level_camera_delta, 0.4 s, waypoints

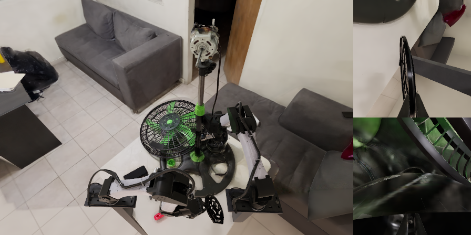R 220 1104 702, -15 98 16, -19 -19 96, 7. L 124 1024 256, 79 58 21, 57 -81 14, 6. Camera 1200, -2 78 63, 100 3 0

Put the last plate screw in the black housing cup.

R505502504502501500493 L501521498499498501494
